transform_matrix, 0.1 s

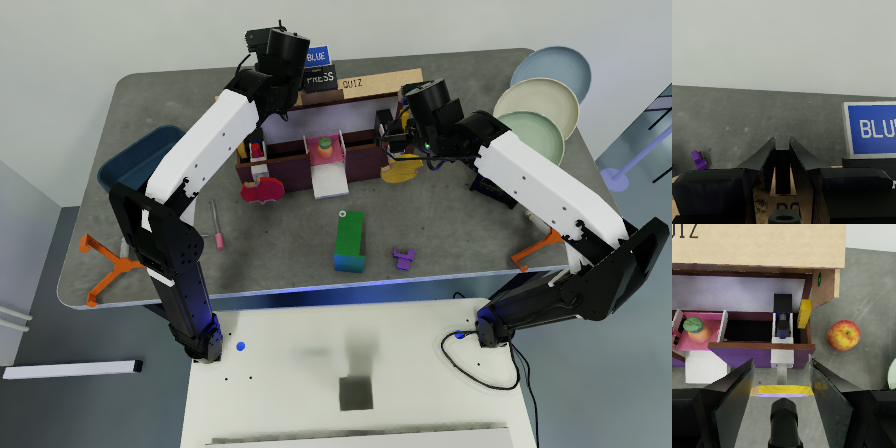R 366 -138 237, 71 10 -69, 14 -99 0, 45. L 488 121 297, 87 11 -49, 13 -99 1, 12. Camera -150 31 819, 47 -1 -88, -5 -100 -1
right matrix: 0.687 0.141 0.713 0.366 0.095 -0.990 0.104 -0.138 0.721 -0.004 -0.693 0.237; gripper: 0.045
left matrix: 0.485 0.128 0.865 0.488 0.073 -0.992 0.106 0.121 0.871 0.012 -0.490 0.297; gripper: 0.012

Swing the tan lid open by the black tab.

right matrix: 0.686 0.141 0.714 0.366 0.095 -0.990 0.105 -0.137 0.722 -0.004 -0.692 0.237
left matrix: 0.520 0.136 0.843 0.509 0.081 -0.991 0.110 0.125 0.850 0.011 -0.526 0.299; gripper: 0.007
